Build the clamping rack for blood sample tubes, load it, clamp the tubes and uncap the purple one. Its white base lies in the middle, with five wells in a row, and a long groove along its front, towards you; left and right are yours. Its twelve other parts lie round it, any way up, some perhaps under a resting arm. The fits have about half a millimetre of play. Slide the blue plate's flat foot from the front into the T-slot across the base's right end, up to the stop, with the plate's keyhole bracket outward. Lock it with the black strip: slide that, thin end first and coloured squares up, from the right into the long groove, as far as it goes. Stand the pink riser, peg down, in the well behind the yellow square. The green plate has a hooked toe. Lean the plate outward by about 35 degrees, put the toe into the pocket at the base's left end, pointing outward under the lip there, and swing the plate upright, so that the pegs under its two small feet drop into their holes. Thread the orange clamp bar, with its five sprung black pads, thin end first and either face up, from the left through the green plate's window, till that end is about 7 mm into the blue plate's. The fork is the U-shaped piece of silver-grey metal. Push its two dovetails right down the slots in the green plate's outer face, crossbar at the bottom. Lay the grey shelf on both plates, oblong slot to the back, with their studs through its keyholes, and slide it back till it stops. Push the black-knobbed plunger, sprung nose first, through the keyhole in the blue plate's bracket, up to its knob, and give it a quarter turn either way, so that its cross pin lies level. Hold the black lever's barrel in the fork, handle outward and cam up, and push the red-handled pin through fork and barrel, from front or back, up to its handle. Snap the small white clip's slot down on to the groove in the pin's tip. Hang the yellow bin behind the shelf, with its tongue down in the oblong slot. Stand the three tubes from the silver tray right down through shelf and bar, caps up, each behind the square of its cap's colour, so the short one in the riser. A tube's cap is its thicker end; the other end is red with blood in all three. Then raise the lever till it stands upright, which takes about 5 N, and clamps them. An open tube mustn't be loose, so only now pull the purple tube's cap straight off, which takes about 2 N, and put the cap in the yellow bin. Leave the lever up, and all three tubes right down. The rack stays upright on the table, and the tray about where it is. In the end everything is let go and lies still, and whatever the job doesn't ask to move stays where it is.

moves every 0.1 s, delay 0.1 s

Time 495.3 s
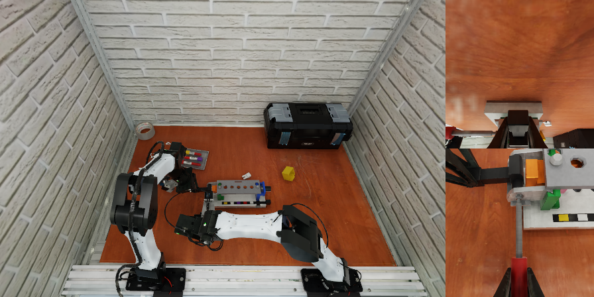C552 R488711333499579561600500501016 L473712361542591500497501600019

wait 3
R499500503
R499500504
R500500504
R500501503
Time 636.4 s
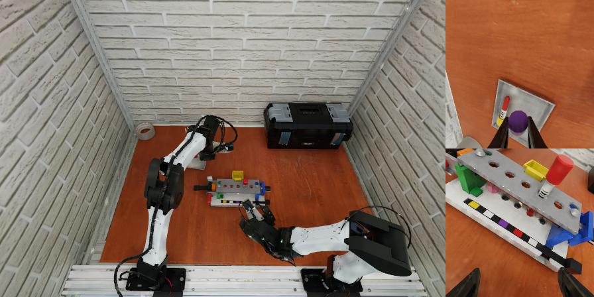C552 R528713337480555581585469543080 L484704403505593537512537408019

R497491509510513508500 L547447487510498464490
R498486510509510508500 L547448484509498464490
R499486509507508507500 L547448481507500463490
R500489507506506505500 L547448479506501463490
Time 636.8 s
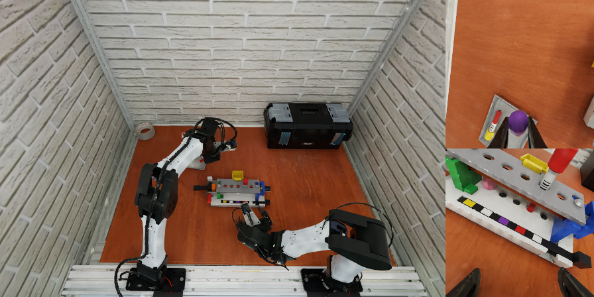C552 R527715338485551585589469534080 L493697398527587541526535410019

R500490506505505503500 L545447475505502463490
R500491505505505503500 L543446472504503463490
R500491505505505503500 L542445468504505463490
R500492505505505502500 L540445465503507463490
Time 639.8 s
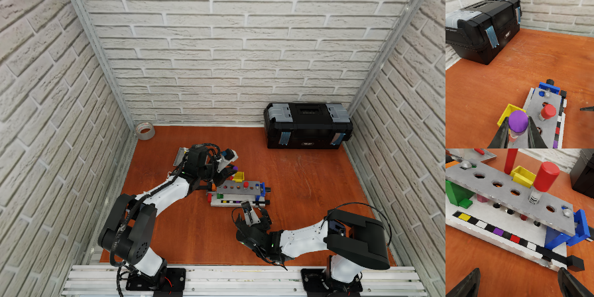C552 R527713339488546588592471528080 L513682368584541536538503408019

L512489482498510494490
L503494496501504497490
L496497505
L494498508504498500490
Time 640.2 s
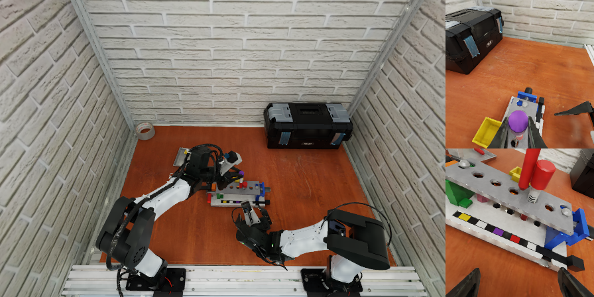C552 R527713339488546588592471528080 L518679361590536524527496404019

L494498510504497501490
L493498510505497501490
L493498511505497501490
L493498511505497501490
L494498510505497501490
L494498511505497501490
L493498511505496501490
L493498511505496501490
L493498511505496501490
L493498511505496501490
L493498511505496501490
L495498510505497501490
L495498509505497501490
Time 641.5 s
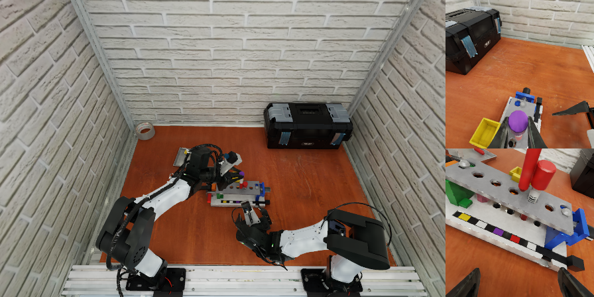C552 R527713339488546588592471528080 L518679360591535523526496404019

L496498508504498501490
L497499506503498501490
L497499506503498501490
L497499506503498501490
L497499506503498501490
L497499505503498501490
L497499505503498501490
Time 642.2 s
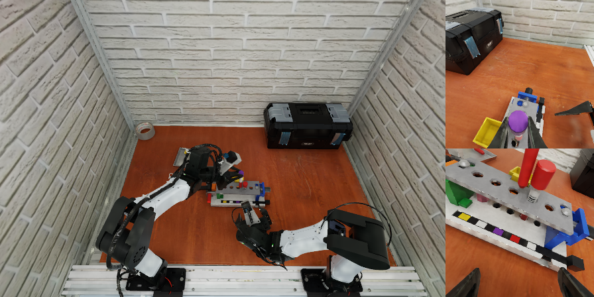C552 R527713339488546588592471528080 L518679361590535524527497404019

L498499505503499501490
L498499504
L498499504
L498499504
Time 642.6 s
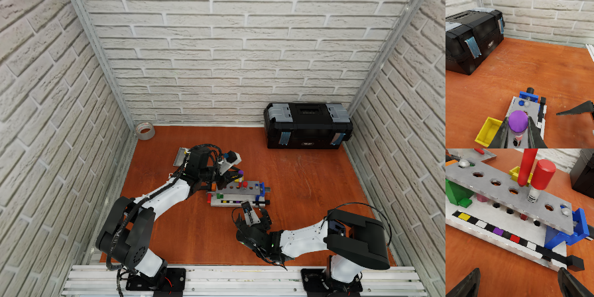C552 R527713339488546588592471528080 L518679362590535525528498404019

L499499504
R500494501499500501500 L499499503
R500488502498501501500 L499499503
R501473505495503503460 L499499503
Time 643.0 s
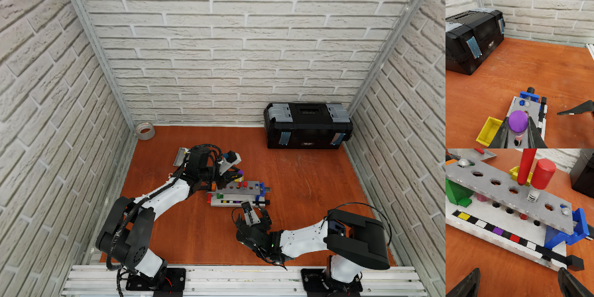C552 R528713339488546588591470528080 L518679362590535525528499404019

R499458508492506506460 L499499503
R497446512489509510460 L499499503
R502447514485511509466 L500498503
R508464512480512507475 L500498502
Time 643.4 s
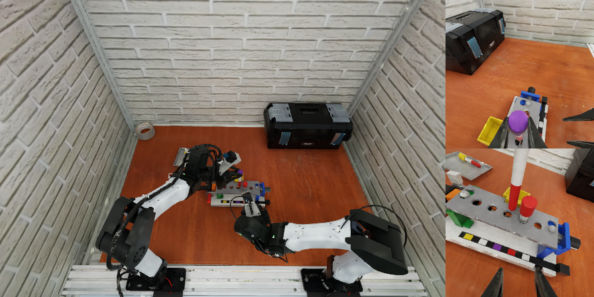C552 R526700342490550586595478523023 L517679362590536526528499404019

R512478510477512506493 L500498501
R513498508475513506500 L501498501
R512512508475513507500 L501498501
R509528505478511506500 L501498501
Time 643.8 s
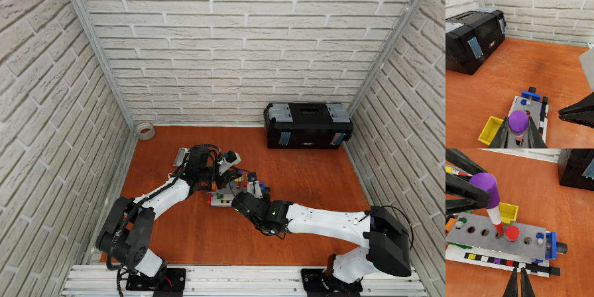C552 R528690348497563577599490512003 L517679362590536526528500404019

R506534502481508506500 L501498501
R501529500485506506500 L501498501
R498516500491504506500 L501498501
R497513500494503505500 L501498501
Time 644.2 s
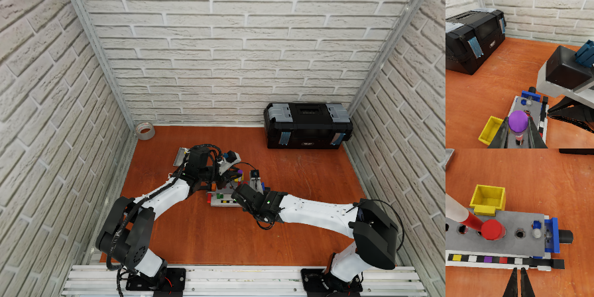C552 R530700350502575566600494504003 L517679362590536526528500404019

R497511501495502505500 L501498501
R498512502496502504500 L501498501
R499513502496502503500
R499512502497501503500
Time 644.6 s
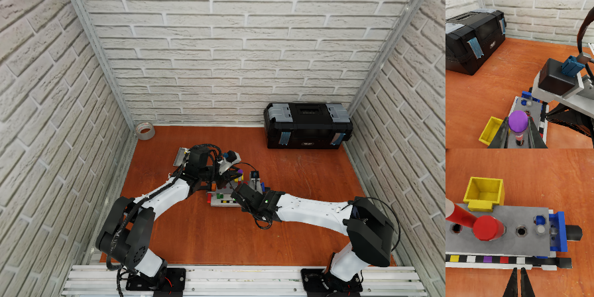C552 R530704350502578563600497501003 L517678363590535526528500404019

R499510502497501503500
R499509502498501503500
R498509502498501502500
R499508501
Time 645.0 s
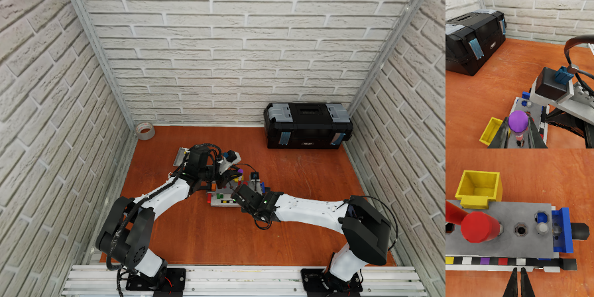C552 R530707351502578562600498501003 L517678363590535526528500404019

R499506501
R499503501
hold
hold
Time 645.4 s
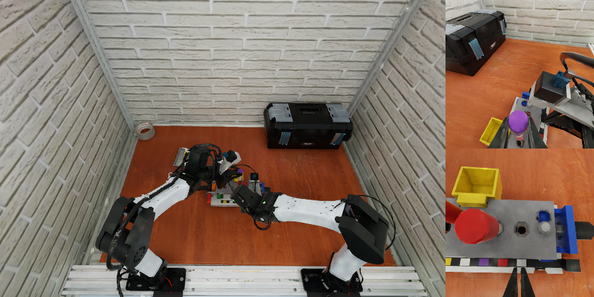C552 R530708351502578562600498500003 L517678363590535526528500404019

hold
R500501502
R500501503
R500500506
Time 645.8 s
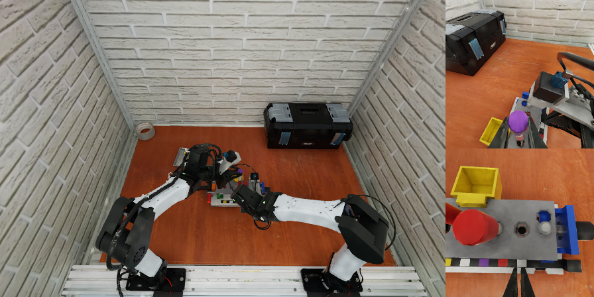C552 R530708351501579561600498500003 L517678363590535527528500404019

R499500508
R498499510
R497497511
R495495509
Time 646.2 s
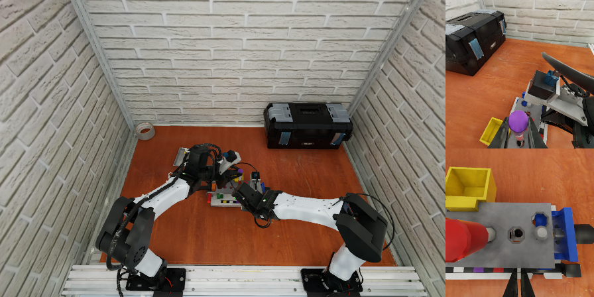C552 R531710352503580560600498498003 L517678363590535527528500404019

R494493510501497502500
R493492512502497502500
R493492511502498502500
R493492511502498502500
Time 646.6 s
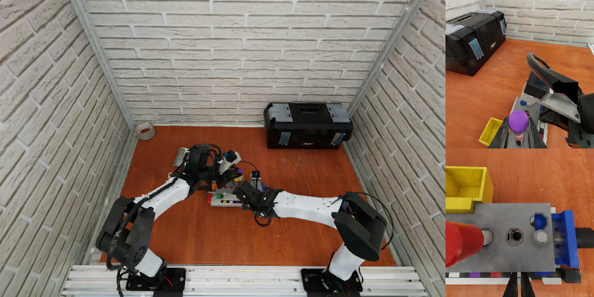C552 R532710354503580560600498499003 L517678363590535527528500404019

R492491511502498502500
R493490510502498502500
R493490509502499502500
R493490508502499502500
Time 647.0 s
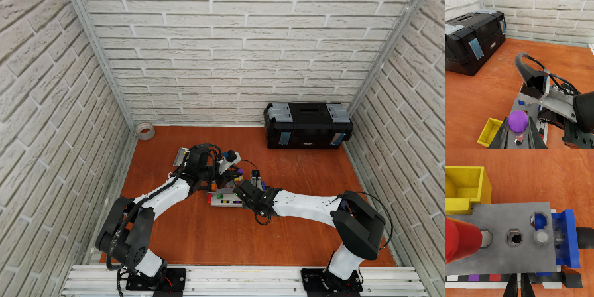C552 R532711355502581559600498499003 L517678363590535527528500404019

R492490508502499502500
R493490508503499502500
R493490508503499502500
R493490508503499502500
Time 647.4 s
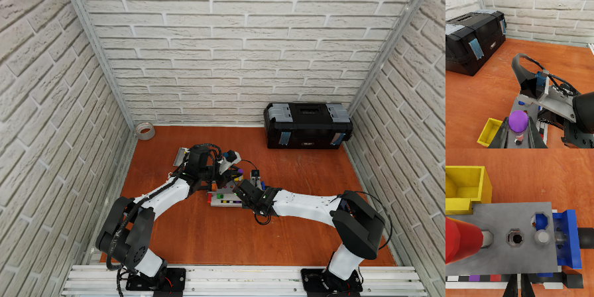C552 R532711355502581559600498499003 L517678363590535526528500404019

R493490508503499502500
R493490508503499502500
R493490508503499502500
R493490507503499502500
R494490507503499502500
R494490507503499502500
R494491507503500503500
R494490507503500503500
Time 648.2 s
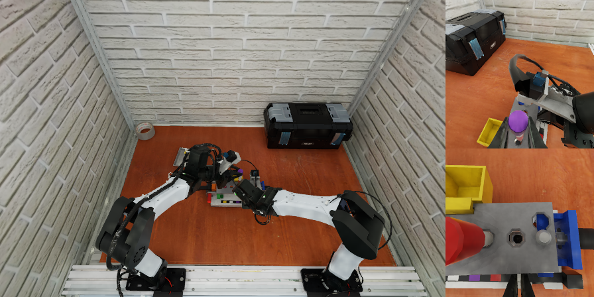C552 R532711355502581559600497500003 L517678363590535526528500404019

R494490507503500503500
R494490507503500503500
R495491507503500503500
R495491507503500503500
R495491507503500502500
R495491507503500503500
R495491507503500503500
R495491507503501503500
R495491507503501503500
R495491507503501503500
R496491507504501503500
R496491507504501502500
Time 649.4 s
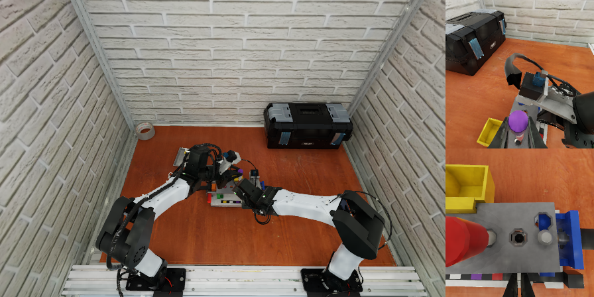C552 R531711355502581558600497501003 L517678363590535526528500404019

R496492506503501502500
R497493504503501502500
R498495500503500502500
R499497496502500501500
R500495492
R502493490501501500500
R503486489
R504480489
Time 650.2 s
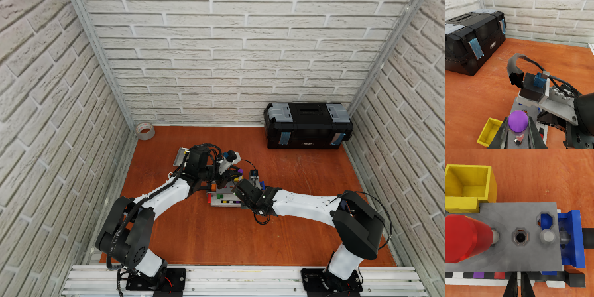C552 R530710354501581558600498501003 L517678363590535526528500404019

R504476489503501501500
R503475488505500502500
R501482483510500504500
R499490481514501505500
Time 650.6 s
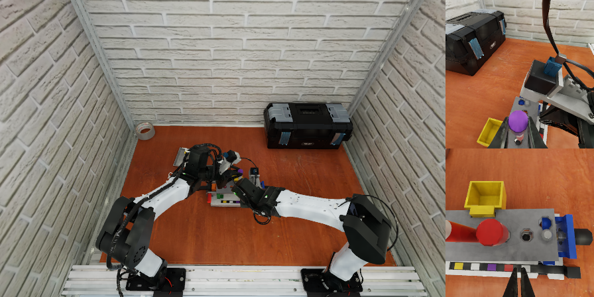C552 R528703353497578562600502502003 L517678363590535526528500404019

R497502478517501507500
R494508481520502509500
R492511484523502512500
R491510488523503513500
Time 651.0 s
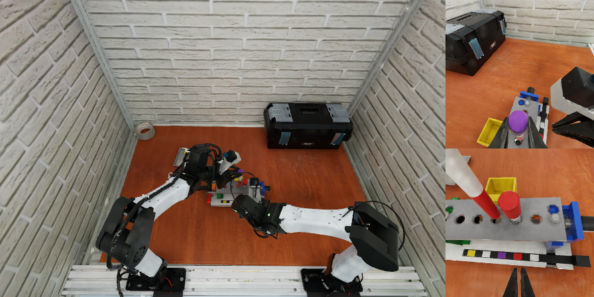C552 R526705346491567573600507506003 L517678363590535526528500404019

R493506493520504512500
R494507496516504511500
R497507496513503509500
R500509495511502507500
